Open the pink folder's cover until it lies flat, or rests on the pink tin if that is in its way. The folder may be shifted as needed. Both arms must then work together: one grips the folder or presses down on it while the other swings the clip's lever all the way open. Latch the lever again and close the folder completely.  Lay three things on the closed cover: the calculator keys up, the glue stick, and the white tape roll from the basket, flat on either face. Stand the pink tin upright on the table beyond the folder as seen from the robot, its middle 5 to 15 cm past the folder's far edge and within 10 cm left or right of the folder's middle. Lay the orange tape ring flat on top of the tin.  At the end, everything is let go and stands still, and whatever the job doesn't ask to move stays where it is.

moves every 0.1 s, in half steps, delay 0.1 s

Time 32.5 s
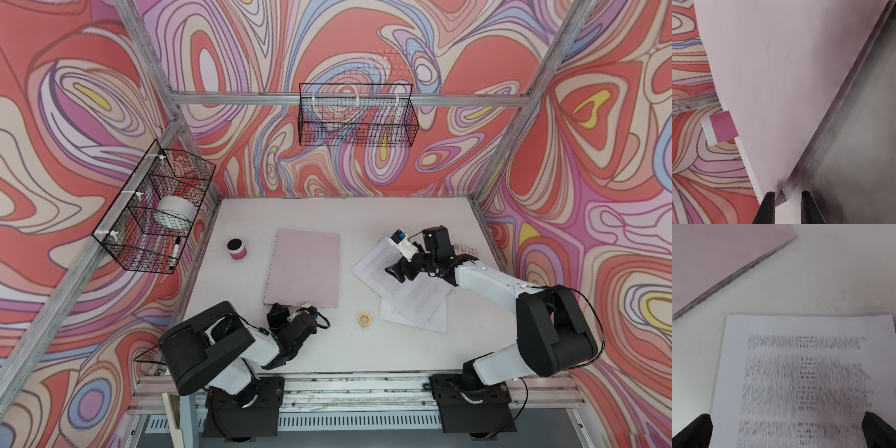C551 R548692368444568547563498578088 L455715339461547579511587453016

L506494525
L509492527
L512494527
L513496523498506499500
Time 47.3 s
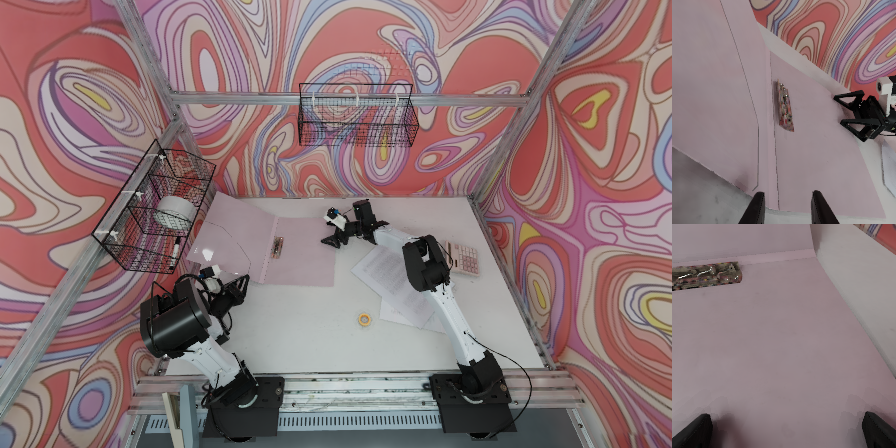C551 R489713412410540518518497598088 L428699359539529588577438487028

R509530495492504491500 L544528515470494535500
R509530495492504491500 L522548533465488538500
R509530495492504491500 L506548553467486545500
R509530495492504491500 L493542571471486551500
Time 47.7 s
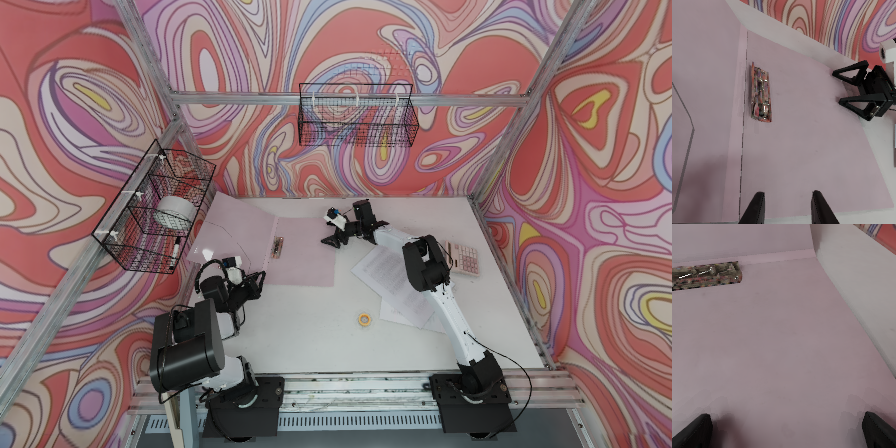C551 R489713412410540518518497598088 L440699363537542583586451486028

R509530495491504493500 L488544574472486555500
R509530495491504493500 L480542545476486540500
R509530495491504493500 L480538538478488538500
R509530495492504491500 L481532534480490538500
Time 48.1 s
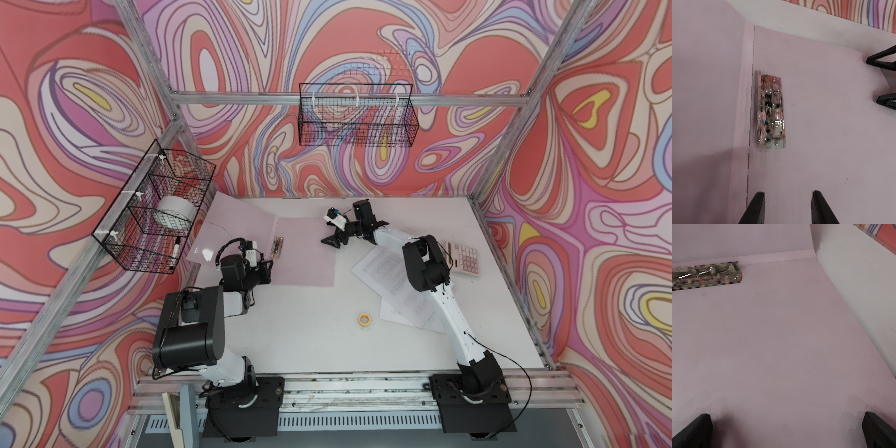C551 R489713412410540518518497598088 L442703374526556579595470490028

R511530496492504491500 L488524544483492538500
R511530496492504491500 L489518530488494529500
R509530495492504491500 L486518522487492526500
R509530495492504491500 L485518519487492523500
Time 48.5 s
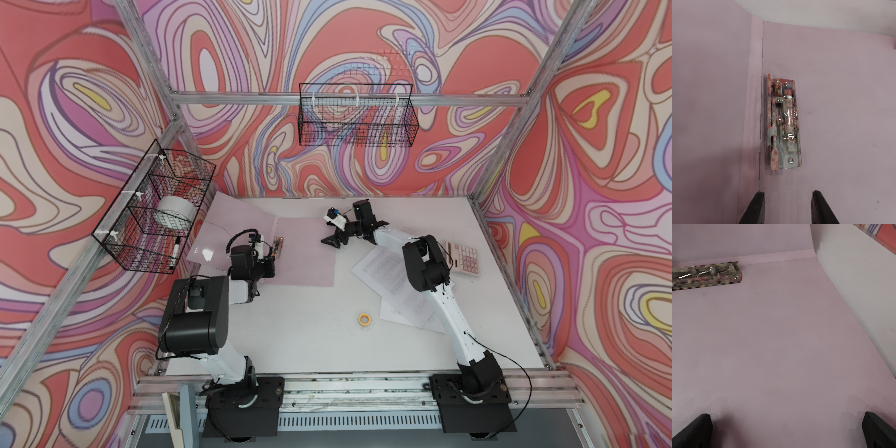C551 R489713412410540518518497598088 L442705381517563576598484491028

R509530495491504493500 L491514521488494521500
R509530495491504493500 L492510519490494520500
R509530495491504493500 L490510515491494518500
R509530495492504491500 L490510515490494515500
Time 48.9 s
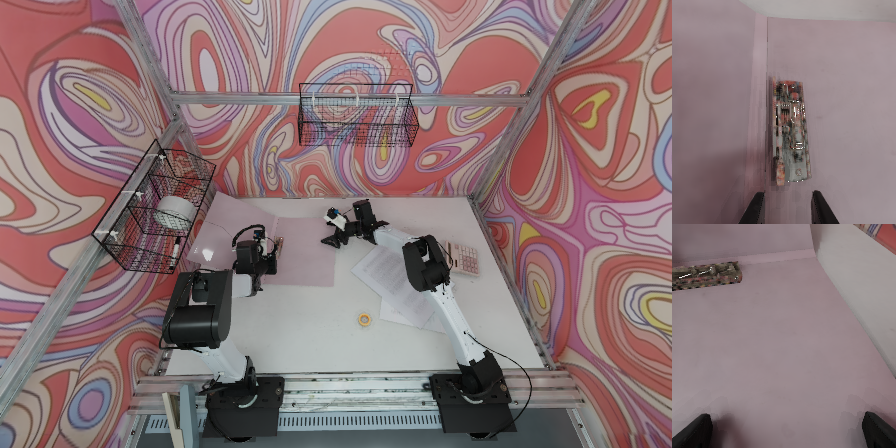C551 R489713412410540518518497598088 L443707384512567574599492492028

R509530495492504491500 L490510515490496515500
R509530495492504491500 L493508515490496515500
R509530495492504491500 L493506509493496512500
R509530495491504493500 L492506504494494511500
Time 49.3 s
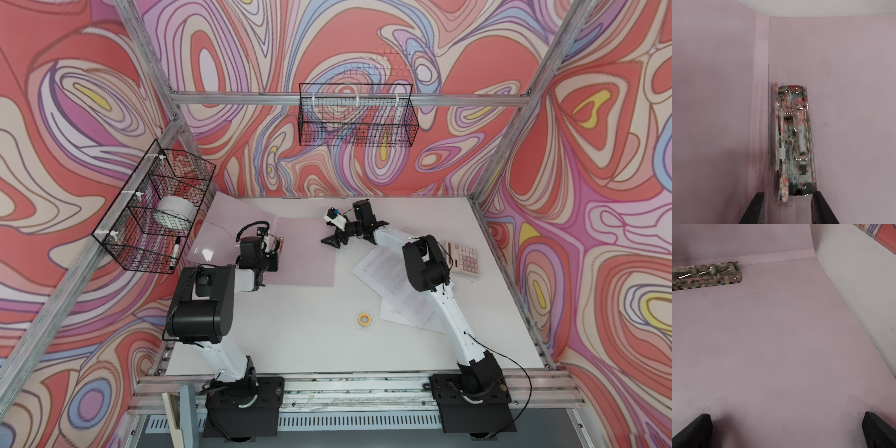C551 R489713412410540518518497598088 L443707387508569572600497492028

R509530495491504493500 L490506500495494506500
R511530496492504491500 L491504498495494506500
R509530495492504491500 L493504499495496506500
R509530495492504491500 L493502499496496505500
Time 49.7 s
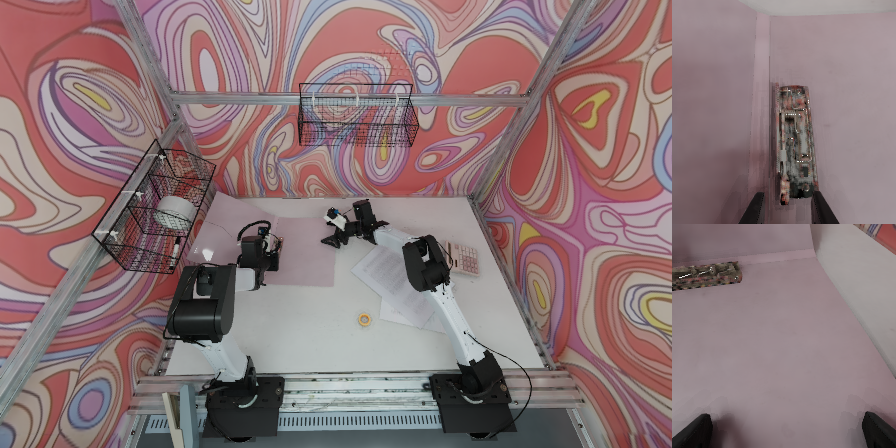C551 R489713412410540518518497598088 L442708387507569572600498492028

R509530495491504493500 L494502501498496503500
R509530495491504493500
R509530495492504491500
R511530496492504491500
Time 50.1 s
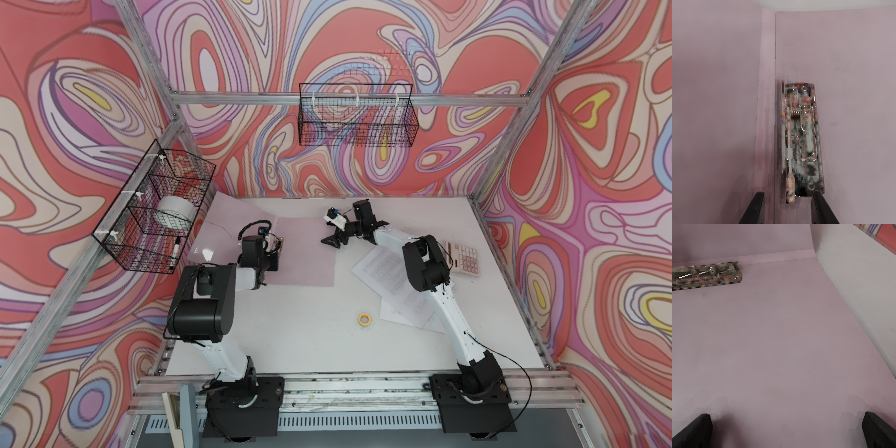C551 R489713412410540518518497598088 L442708387504570571600500494028

R511530496492504491500
R509530495491504493500
R509530495492504491500
R509530495492504491500 L502508501
R509532495492504491500 L503514502
R509530495491504493500 L503518505
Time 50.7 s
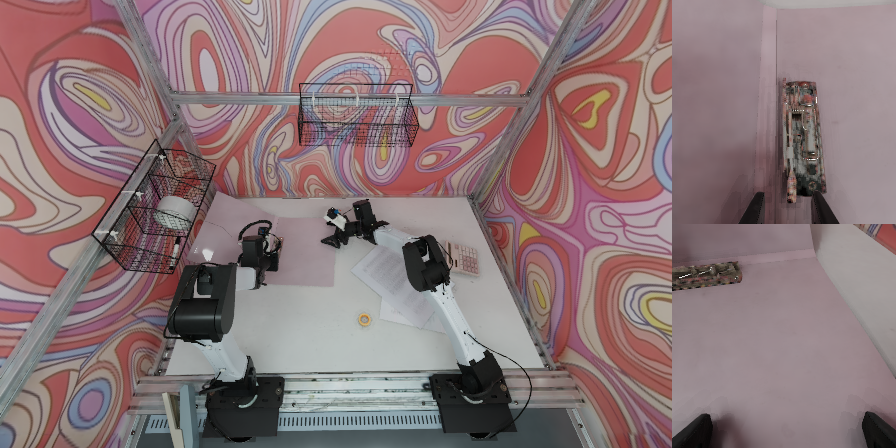C551 R489713412410540518518497598088 L442709387504571570600501494028

R509530495491504493500 L504512508
R509530495492504491500 L503508510
R509530495492504491500 L501506511506498499500
R509532495492504491500 L500506510506498499500
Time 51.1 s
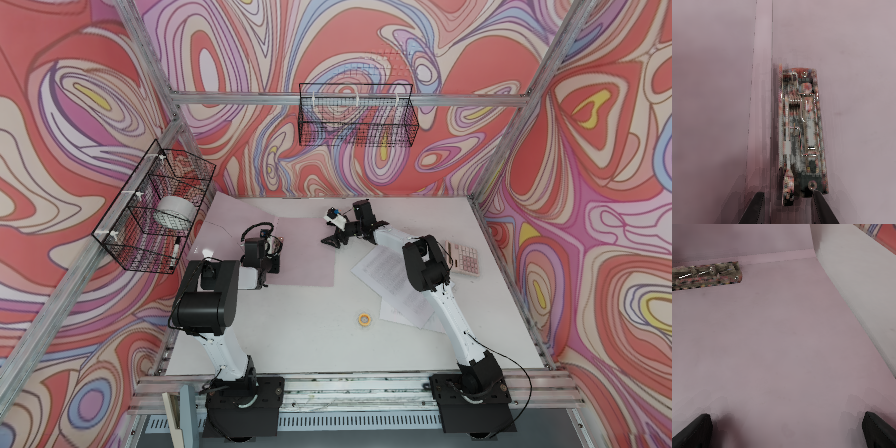C551 R489713412410540518518497598088 L442713387504572569600500494028

R511530496491504493500 L501500508506498499500
R511530496491504493500 L499494507506498499500
R509530495492504491500 L498494506506498499500
R509530495492504491500 L498494506
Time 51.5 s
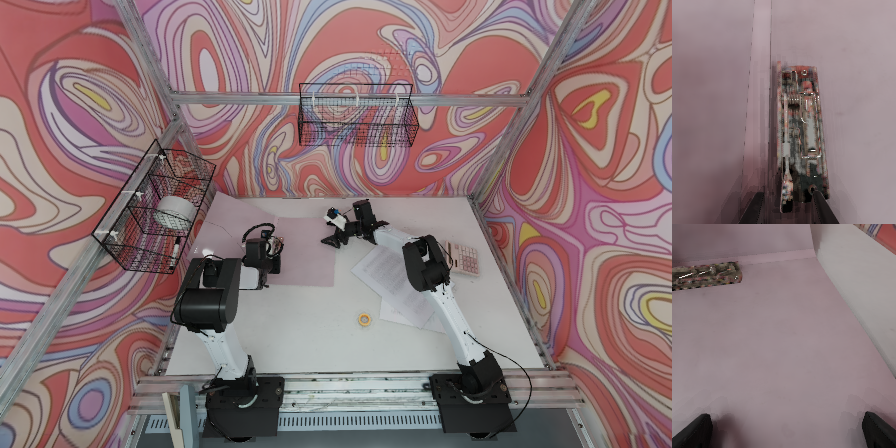C551 R489713412410540518518497598088 L442714387504572569600501494028

R509530495492504491500 L498494506506498499495
R511530496492504491500 L499494504504498498495
R509530495491504493500 L500494503504498498492
R509530495491504493500 L499498502503498500492
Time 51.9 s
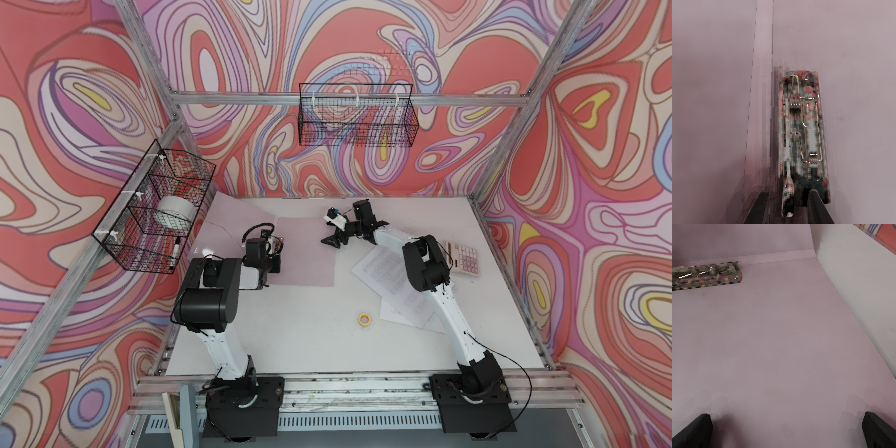C551 R489713412410540518518497598088 L442714388504571570600501494022

R509530495492504491500 L500498500501500498492
R509532495492504491500 L500502497500500500493
R509530495492504491500 L501504496498500499494
R509530495491504493500 L501504496498500499495
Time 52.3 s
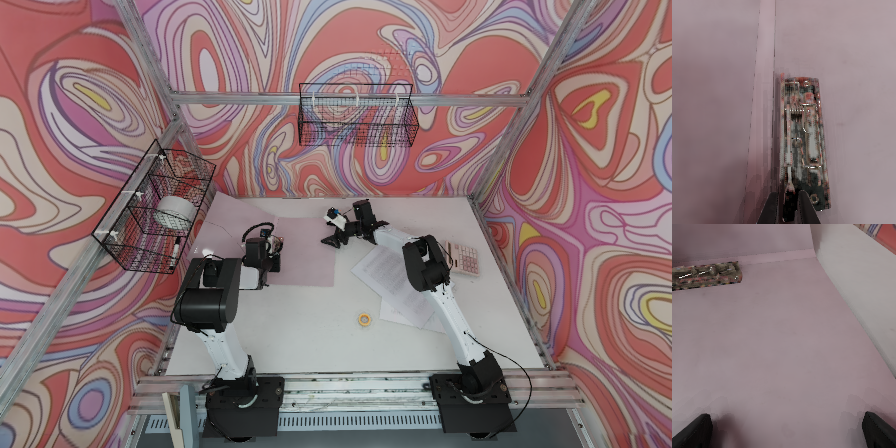C551 R489713412410540518518497598088 L442713388503570571600500495011

R509530495491504493500 L501504496497500500495
R509530495492504491500 L501504496497500500495
R509530495492504491500 L501504496497500500495
R511530496492504491500 L501504496
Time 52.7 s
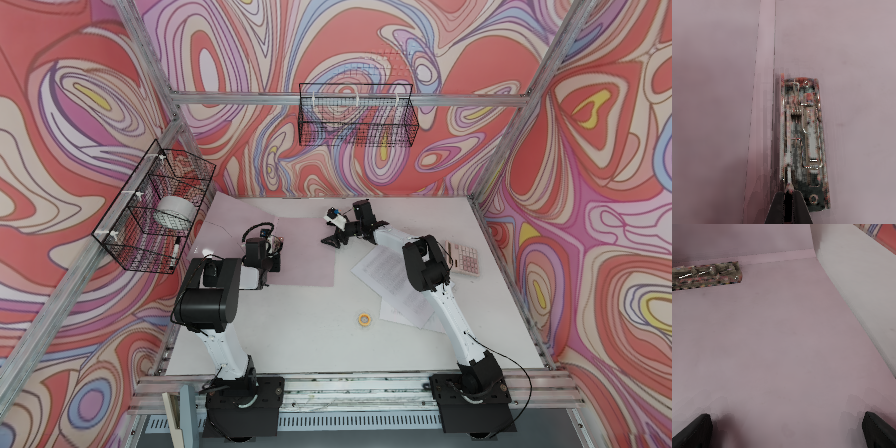C551 R489713412410540518518497598088 L442713388503570571600500495006

R511530496491504493500 L501504496497500500506
R509530495491504493500 L501504496
R508530493492504491500 L501504496
R509532495492504491500 L501504496
R509530495492504491500 L501504496
R511530496491504493500 L501504496
R509530495492504491500 L501504496
R509530495492504491500 L501504496
R509530495492504491500 L501504496
R511530496491504493500 L501504496
R509530495491504493500 L501504496
R509530495491504493500 L501504496
R509530495492504491500 L500504497
R509530495492504491500 L500502497493500499500
R509530495492504491500 L500498497487500500500
R509530495492504491500 L500496497482500501500
R509530495492504491500 L501496496479500501500
R509530495491504493500 L501496496479500501500
R511530496491504493500 L501496496479500501500
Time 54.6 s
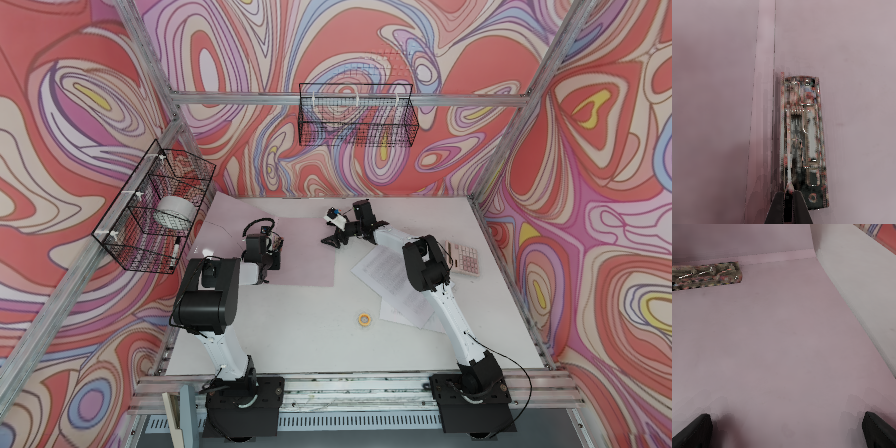C551 R489713412410540518518497598088 L442712389503575566600500495006

R509530495491504493500 L501496496477500500500
R509530495492504491500 L501496496477502500500
R509530495492504491500 L500496497477502500500
R511530496492504491500 L500496497477502500500
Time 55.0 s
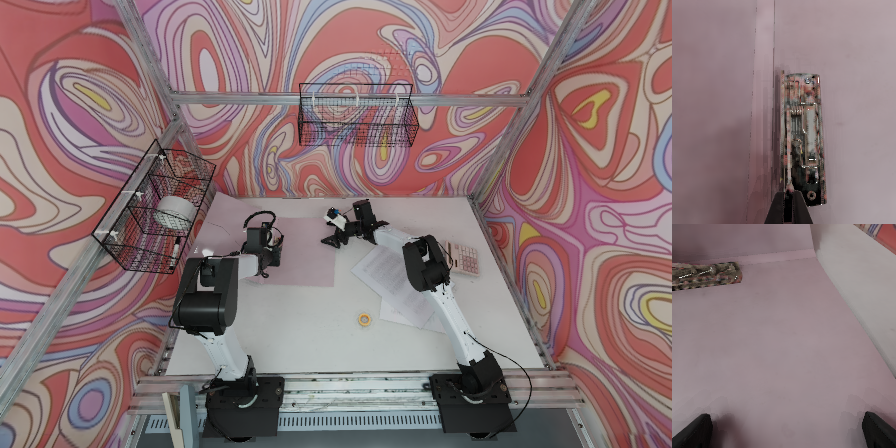C551 R489713412410540517518497598088 L442711389502581559600500495006

R511530496491504493500 L498496499477500500500
R510530497492506491500 L499496502477502500500
R508530496492506491500 L499494504479502501500
R510530497492506491500 L499494504479502501500
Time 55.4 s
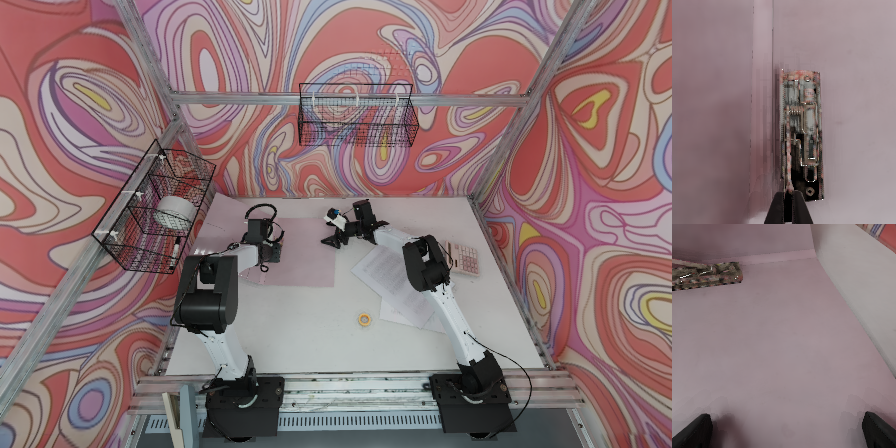C551 R489713412410540517517497599088 L442710389502587549600500496006

R511530499492506491500 L499492504480502500500
R511530499492506491500 L499492504480502500500
R510530497492506491500 L499492504479502501500
R510530497492506491500 L499490504479502501500
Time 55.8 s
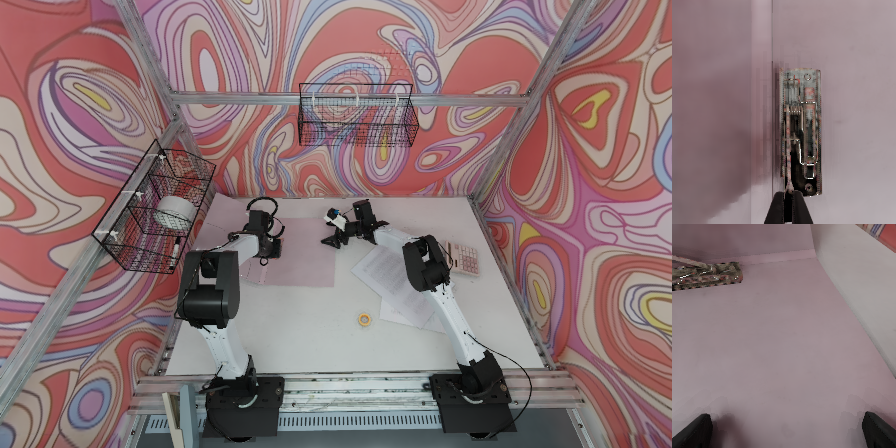C551 R489713412410540517517497599088 L442709390502592540600500496006

R510530497492506491500 L499492504484502500500
R511530499492506491500 L499496502490502500500
R511530499492506491500
R511530499492506491500
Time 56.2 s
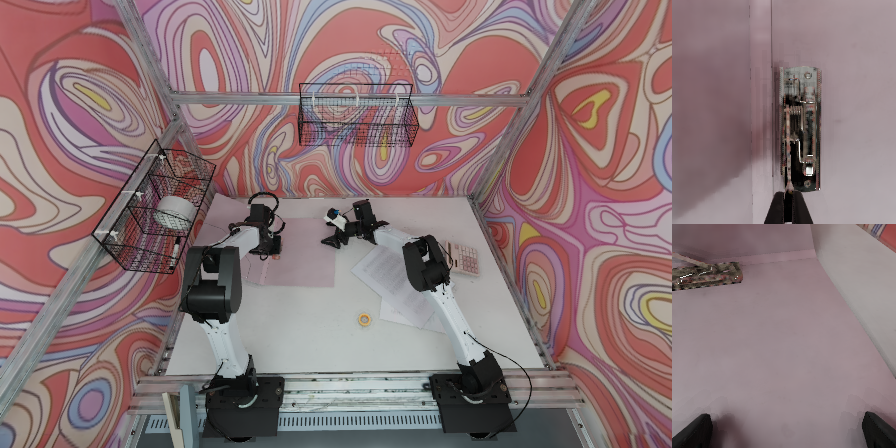C551 R489713412410540516517497599088 L442708390501594534600500496006

R511530499492506491500 L498498503498502499540
R511530499492508491500 L499498504498502499540
R511530499492508491500 L498498509501502498540
R511530499492508491500 L498494516506502499520
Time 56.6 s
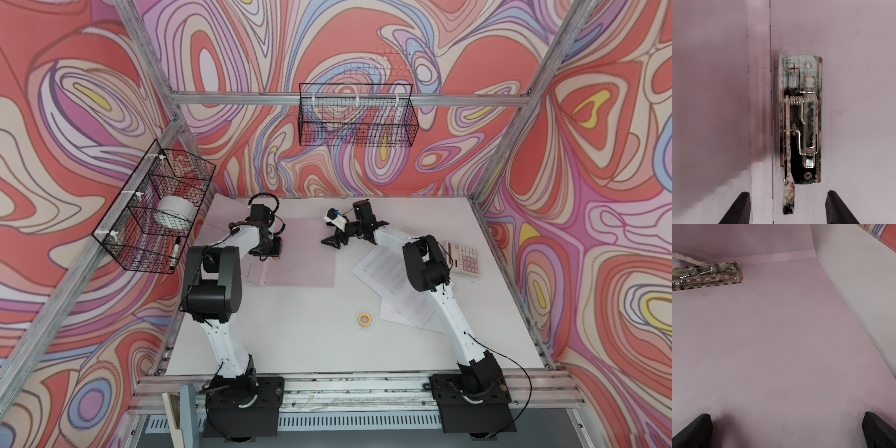C551 R489713412410540516516497599088 L442709388501595530600500496049

R511530499492508491500 L498492516506500499511
R511530499492508491500 L499494514506500499500
R511530499490508490500 L499494512506500499500
R511530499490508490500 L499498507
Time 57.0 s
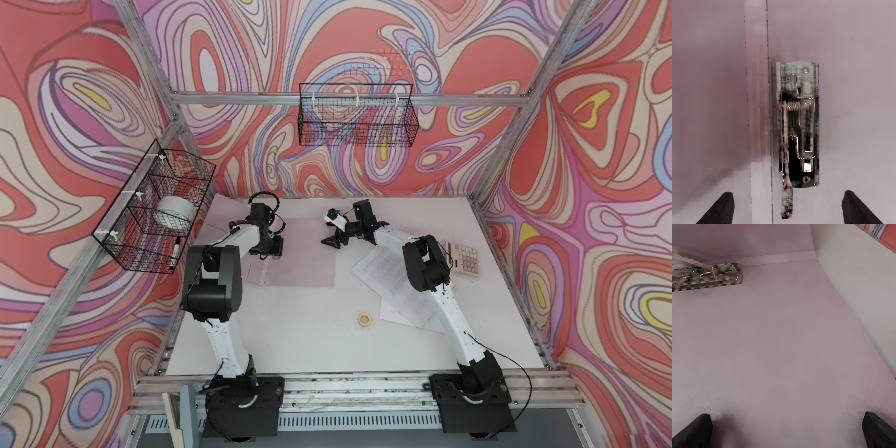C551 R489713412409539516516497599088 L443708389502595531600500495064

R511530499490508490500 L499498507
R511530499490508490500 L496500505502502517500
R511530499490508490500 L494500501500504533500
R511530499490508490500 L488500499499506547500
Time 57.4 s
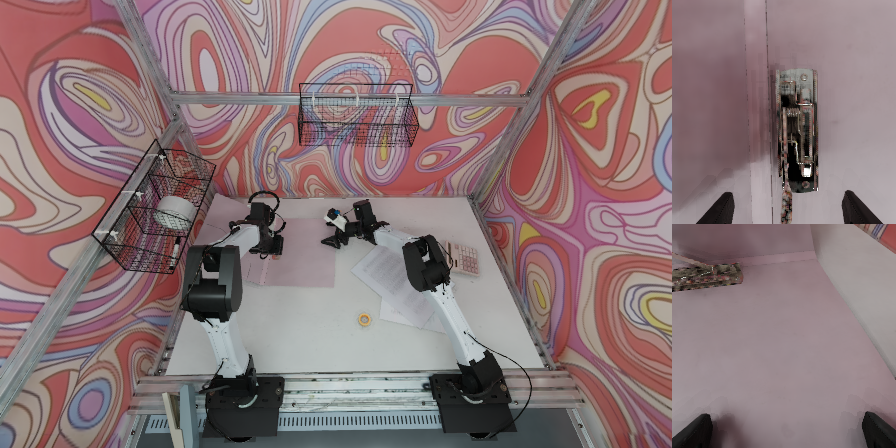C551 R489713412409539516516497599088 L443708390500595532600502494064

R511530499490508490500 L487498500498506554500
R511530499490508490500 L480494500499506560500
R511530499490508490500 L473492499499504563500
R511530499490508490500 L471490498498504564500
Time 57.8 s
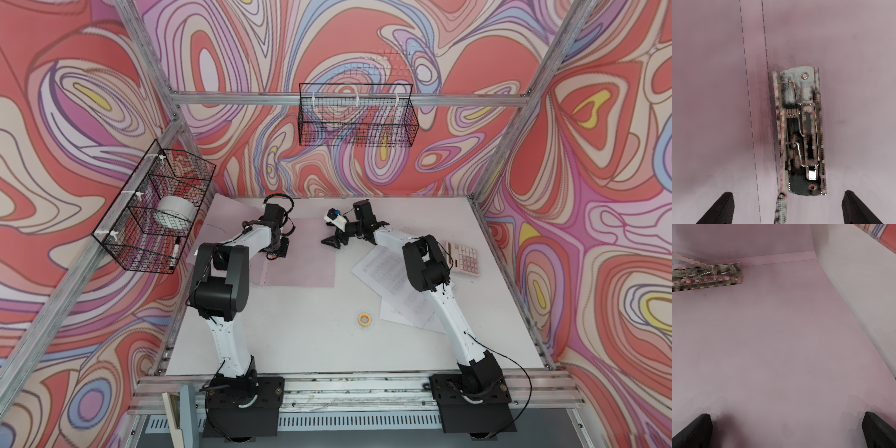C551 R489713412409539516516497599088 L444708390481593532596524488064

R511530499490508490500 L470488499498504564500
R513530500490508490500 L470486499499504566500
R511530499490508490500 L468484498499502566500
R511530499490508490500 L470482499501502567500
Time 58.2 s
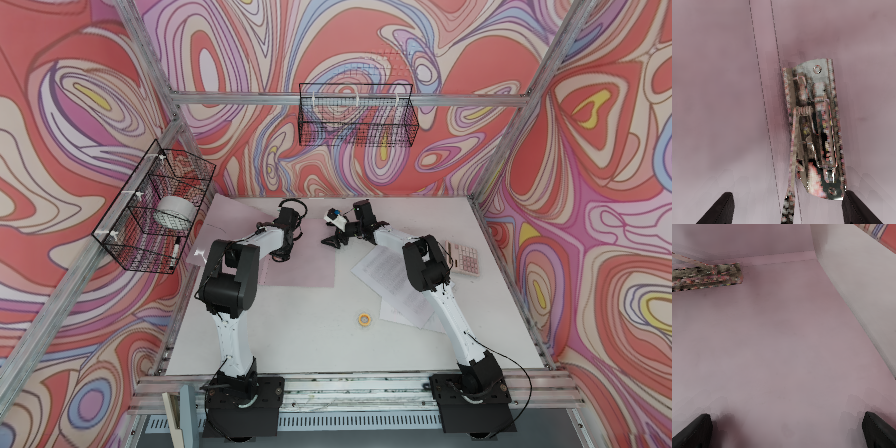C551 R489713412409539516516497599088 L443708390458585533585549482064

R511530499490508490500 L470482499501502567500
R511530499490508490500 L473478499502504565500
R511530499490508490500 L473476499502504565500
R511530499490508490500 L472476496503504568500
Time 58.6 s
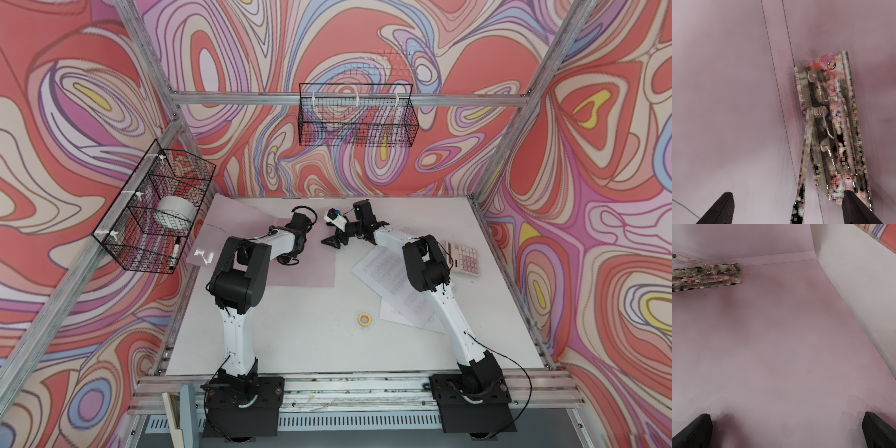C551 R489713412409539516516497599088 L441708391438570535568570478064

R511530499490508490500 L472482491500504568500
R511530499490508490500 L475488486499500553500
R511530499490508490500 L480488484499498537500
R511530499490508490500 L483486486501496524500
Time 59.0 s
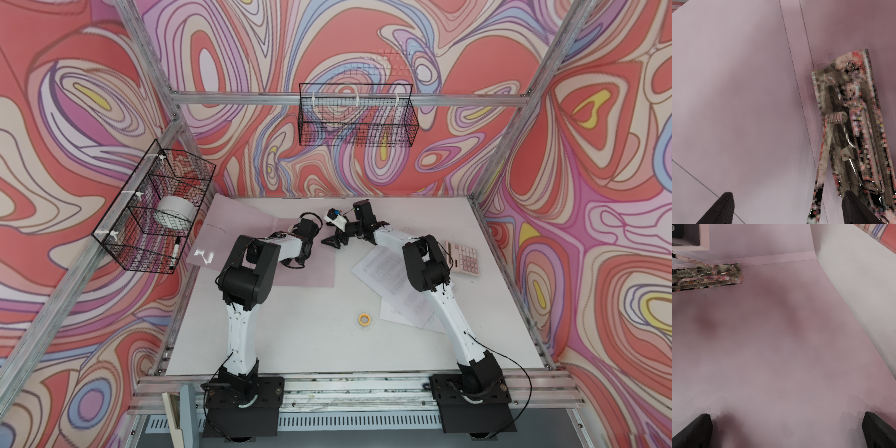C551 R489713412409539516516497599088 L440707392425553539548585476064

R511530499490508490500 L485488483501496518500
R513530500490508490500 L488494483499496514500
R511530499490508490500 L489496481497496513500
R511530499490508490500 L492498484497498510500
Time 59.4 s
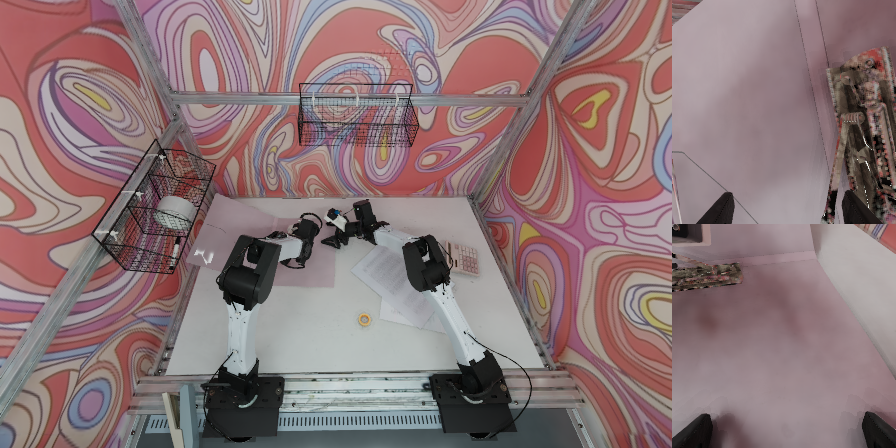C551 R489713412409539516516497599088 L439705392422549539544587478064

R511530499490508490500 L494498488498498509500
R513530500490508490500 L495500491
R511530499490508490500 L498498496
R511530499490508490500
